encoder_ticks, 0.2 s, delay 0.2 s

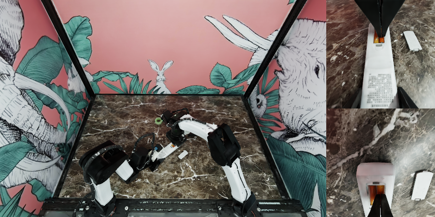R joints 41 129 102 -63 0 91, 324 -22 34, -1 0 -100, -77 -64 1, 0. L joints -38 102 15 55 9 9, 257 65 15, 54 -65 -53, -77 -64 -2, 48. Camera -121 44 903, 63 1 -77, 1 -100 0
2511,3512,3203,1334,2046,3086,0,1621,3211,2221,2673,2154,2145,48

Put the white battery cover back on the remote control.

2529,3422,3139,1304,2104,3101,38,1621,3221,2222,2668,2148,2134,4
